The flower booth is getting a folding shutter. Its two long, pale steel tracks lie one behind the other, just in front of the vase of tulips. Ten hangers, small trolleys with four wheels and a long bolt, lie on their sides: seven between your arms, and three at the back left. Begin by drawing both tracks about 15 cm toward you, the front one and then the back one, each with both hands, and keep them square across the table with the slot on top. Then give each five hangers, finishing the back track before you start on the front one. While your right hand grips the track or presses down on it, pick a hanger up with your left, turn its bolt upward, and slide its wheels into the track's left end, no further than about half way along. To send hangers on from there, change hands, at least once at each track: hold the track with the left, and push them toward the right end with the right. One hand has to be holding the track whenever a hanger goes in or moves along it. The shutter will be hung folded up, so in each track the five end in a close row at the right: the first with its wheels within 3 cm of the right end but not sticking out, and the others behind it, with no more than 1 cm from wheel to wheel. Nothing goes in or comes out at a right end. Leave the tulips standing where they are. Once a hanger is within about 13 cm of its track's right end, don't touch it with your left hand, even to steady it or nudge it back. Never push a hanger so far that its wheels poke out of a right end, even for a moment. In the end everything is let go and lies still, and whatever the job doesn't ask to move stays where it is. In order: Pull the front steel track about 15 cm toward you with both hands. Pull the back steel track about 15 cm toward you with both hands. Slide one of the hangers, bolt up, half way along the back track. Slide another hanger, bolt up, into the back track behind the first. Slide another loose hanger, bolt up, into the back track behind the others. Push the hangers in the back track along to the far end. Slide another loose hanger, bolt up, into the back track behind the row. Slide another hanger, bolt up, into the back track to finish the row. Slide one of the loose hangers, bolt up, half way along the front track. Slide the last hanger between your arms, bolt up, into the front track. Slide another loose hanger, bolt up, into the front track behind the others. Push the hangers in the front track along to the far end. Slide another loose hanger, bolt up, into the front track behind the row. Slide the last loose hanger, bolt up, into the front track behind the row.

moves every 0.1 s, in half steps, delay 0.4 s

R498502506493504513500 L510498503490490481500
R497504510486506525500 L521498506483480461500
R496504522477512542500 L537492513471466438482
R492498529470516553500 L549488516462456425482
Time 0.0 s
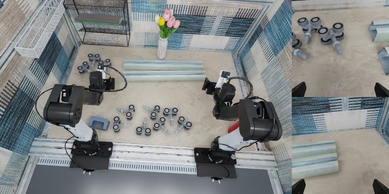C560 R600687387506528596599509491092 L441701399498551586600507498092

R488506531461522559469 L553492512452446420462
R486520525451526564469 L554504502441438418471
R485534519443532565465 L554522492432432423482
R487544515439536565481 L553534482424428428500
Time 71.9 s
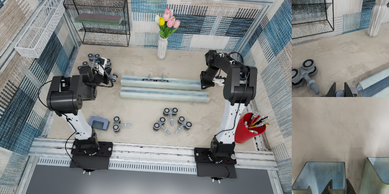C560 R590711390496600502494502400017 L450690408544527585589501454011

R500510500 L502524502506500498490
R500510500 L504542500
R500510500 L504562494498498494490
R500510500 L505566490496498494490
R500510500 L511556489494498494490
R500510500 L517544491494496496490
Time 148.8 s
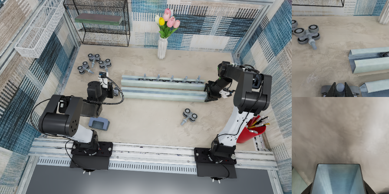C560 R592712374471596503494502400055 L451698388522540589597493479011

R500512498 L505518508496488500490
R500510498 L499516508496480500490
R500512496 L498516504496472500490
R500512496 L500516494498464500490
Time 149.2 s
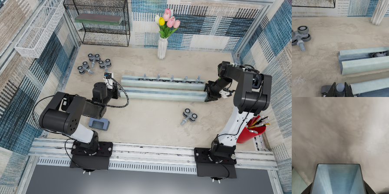C560 R592712374471596503494502400055 L459698387525539589597492477011

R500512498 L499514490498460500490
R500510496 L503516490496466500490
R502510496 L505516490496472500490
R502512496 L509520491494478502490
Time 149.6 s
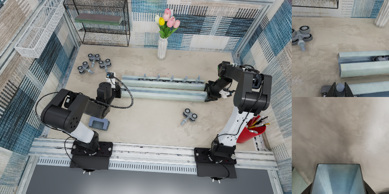C560 R592712374471596504493502400055 L461698388518539591598492484011

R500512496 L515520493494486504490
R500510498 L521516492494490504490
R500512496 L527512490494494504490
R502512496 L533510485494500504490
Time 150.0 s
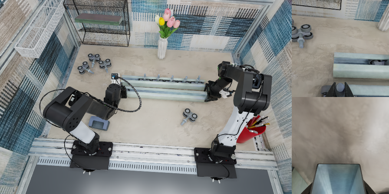C560 R592712374471596504493502400055 L467697387509538592599491494011

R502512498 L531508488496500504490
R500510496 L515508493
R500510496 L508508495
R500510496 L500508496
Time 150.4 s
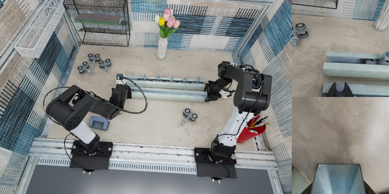C560 R592712374471596504493502400055 L473697386508539592600492495011

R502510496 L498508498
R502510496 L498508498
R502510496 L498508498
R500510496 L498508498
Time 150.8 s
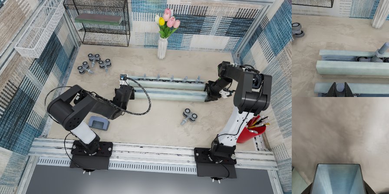C560 R592712374471596504493502400055 L476697385508539592600493494011

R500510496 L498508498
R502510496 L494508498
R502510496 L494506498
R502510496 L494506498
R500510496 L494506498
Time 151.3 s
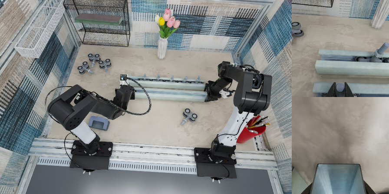C560 R592712374471596504493502400055 L477697385508539592600492494011

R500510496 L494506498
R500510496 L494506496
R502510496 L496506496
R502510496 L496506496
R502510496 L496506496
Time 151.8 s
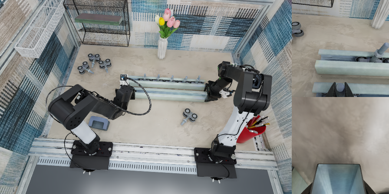C560 R592712374471596504493502400055 L477698385508539592600492495011

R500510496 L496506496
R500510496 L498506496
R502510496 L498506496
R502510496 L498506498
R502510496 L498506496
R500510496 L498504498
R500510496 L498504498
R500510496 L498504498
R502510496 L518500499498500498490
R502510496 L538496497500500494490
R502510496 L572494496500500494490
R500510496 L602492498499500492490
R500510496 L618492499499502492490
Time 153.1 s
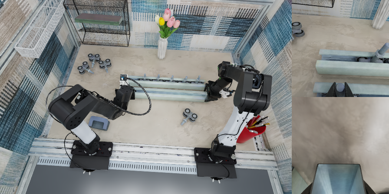C560 R592712374471596504493502400055 L476698385507539592600492495011

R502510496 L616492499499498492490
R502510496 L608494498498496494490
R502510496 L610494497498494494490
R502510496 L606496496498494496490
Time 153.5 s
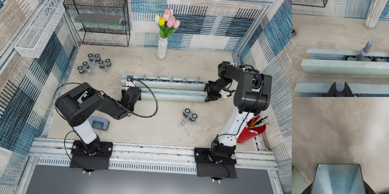C560 R592712374471596504494502400055 L488698384509538592599492494011

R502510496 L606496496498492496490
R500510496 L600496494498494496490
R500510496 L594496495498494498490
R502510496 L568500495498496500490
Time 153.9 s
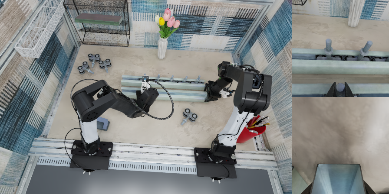C560 R592712374471596504494502400055 L507698383511539592599491492011

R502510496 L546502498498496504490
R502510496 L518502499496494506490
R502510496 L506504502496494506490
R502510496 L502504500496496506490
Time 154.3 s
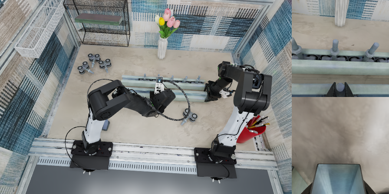C560 R592712374471596504494502400055 L524698382511538592599490492011

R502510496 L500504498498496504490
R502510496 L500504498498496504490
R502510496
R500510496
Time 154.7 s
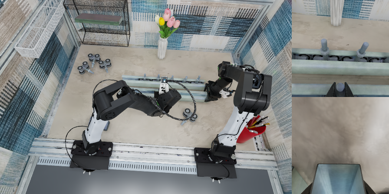C560 R592712374471596504494502400055 L527698382510539592599491493011

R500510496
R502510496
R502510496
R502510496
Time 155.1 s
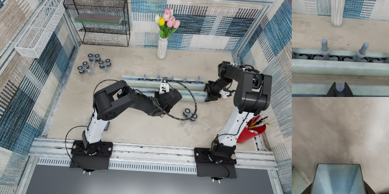C560 R592712374471596504494502400055 L528698382508539592599491495011

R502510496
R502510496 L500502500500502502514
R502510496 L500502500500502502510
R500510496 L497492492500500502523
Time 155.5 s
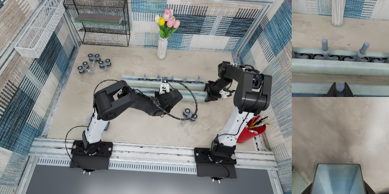C560 R592712374471596504494502400055 L528698382508539592600492495011

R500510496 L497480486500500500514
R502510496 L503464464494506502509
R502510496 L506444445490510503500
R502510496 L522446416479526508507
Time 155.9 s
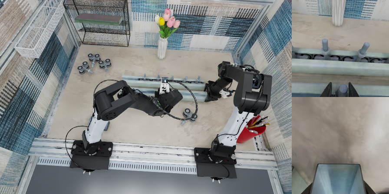C560 R592712374471596504494502400055 L527697382507539592600492496024

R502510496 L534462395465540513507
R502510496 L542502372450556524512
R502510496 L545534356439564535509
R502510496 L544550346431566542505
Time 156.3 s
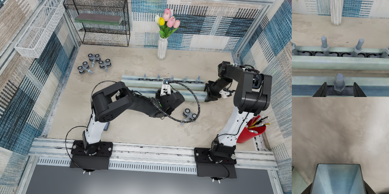C560 R592712374471596504494502400055 L529694376509541591600494493037

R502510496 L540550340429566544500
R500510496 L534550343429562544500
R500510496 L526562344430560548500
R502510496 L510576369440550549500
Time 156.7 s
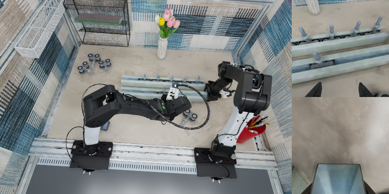C560 R592712374471596504494502400055 L538689359526557578595498470049

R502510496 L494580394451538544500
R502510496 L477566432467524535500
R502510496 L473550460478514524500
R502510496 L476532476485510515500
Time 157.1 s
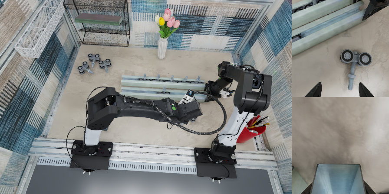C560 R592712374471596504494502400055 L548689341536577553585497447050

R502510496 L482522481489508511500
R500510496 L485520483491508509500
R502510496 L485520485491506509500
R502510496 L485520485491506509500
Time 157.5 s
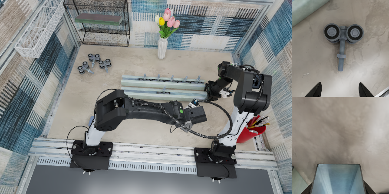C560 R592712374471596504494502400055 L549697330529589535577500437050

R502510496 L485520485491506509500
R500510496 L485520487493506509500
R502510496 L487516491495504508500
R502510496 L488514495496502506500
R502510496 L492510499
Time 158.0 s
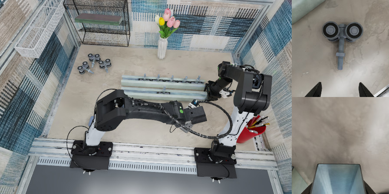C560 R592712374471596504494502400055 L549697329528590534576500436050

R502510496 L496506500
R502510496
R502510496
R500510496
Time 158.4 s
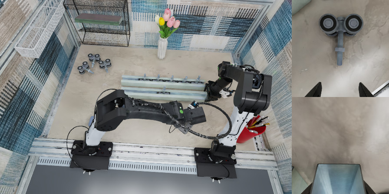C560 R592712374471596504494502400055 L547699328526592530575500434050

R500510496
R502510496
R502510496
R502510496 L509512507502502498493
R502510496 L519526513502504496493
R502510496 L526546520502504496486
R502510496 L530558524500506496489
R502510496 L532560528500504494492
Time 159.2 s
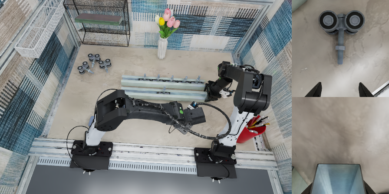C560 R592712374471596504494502400055 L547700327526592530575501434049

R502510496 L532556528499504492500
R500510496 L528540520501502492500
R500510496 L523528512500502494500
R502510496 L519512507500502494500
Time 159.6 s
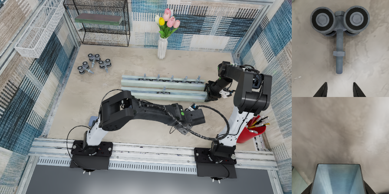C560 R592712374471596504494502400055 L549708330524592530573502432033

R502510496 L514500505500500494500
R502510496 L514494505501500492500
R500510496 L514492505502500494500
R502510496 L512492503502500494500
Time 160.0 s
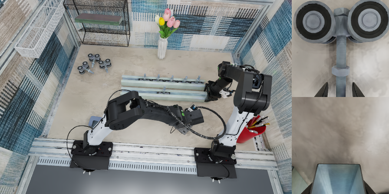C560 R592712374471596504494502400055 L550716332524592529573503432032

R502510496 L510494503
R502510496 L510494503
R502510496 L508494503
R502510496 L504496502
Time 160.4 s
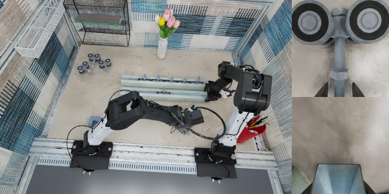C560 R592712374471596504494502400055 L551717332525592529573502432032

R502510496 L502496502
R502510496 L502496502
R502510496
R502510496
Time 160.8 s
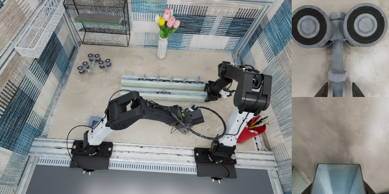C560 R592712374471596504494502400055 L552716333526592530573501432032

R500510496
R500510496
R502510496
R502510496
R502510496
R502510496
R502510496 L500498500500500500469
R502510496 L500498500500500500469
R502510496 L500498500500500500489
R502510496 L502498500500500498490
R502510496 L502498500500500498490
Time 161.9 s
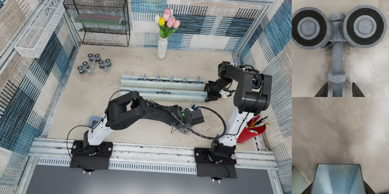C560 R592712374471596504494502400055 L552716333526592530573501432022

R500510496 L502498500500500498490
R500510496 L496478494
R502510496 L489458487
R502510496 L479436488498486498490
R502510496 L469414492498472498490
R502510496 L471410510500446494490
R502510496 L480410528503428490490
R502510496 L485428545509414485490
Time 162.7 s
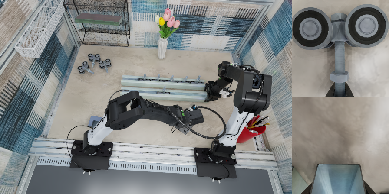C560 R592712374471596504494502400055 L551716333525592529573502432011

R502510496 L480452556515408489490
R502510496 L472492554516416495490
R500510496 L468526551516428501490
R500510496 L471544542514450503490
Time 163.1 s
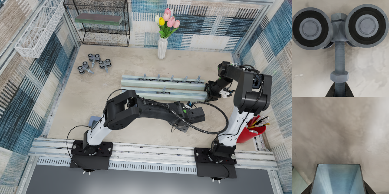C560 R592712374471596504494502400055 L546711332516595528584502445011

R502510496 L485542535516468501490
R502510496 L494528527516482499490
R502510496 L496522524518490499490
R502510496 L492514523516492501490
